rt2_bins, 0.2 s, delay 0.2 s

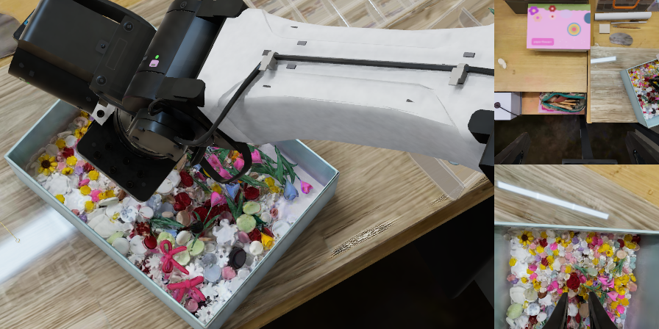R 350 8 51, 29 7 -95, 39 -92 5, 22. L 273 278 312, 46 2 -89, 2 -100 -1, 95. Camera 58 74 844, 27 -15 -95, -50 -87 0

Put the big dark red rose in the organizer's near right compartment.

0 128 128 128 128 128 128 197 128 128 128 128 128 128 0
